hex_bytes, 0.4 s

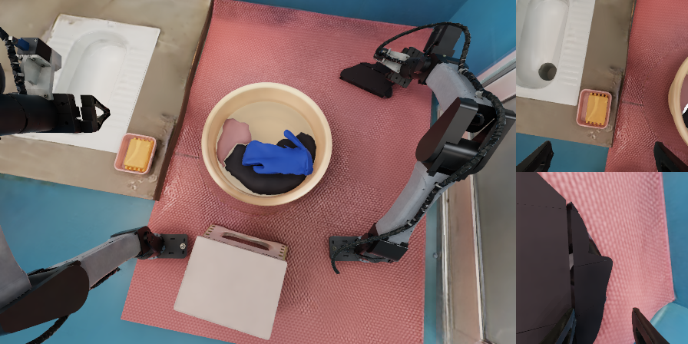R 448 677 525, -2 77 64, 41 -58 70, 54. L -362 420 226, 0 87 49, 100 1 -2, 93. Camera 746, -1 97 23, 100 1 0

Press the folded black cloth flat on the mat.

7FE8047FA8057FA7FE6B2800800800800800800000
